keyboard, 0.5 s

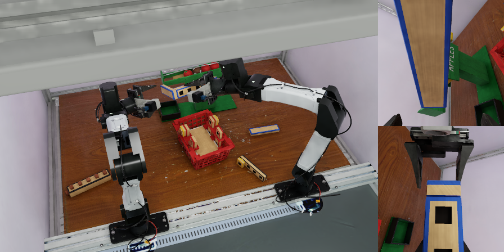R 11 856 950, -90 35 26, -21 -87 44, 31. L -112 904 965, 80 12 59, 21 87 -45, 70. Camera 1164, 1 74 67, 100 -1 0

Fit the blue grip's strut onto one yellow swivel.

R> a1 x31 L> d11 f2 w9
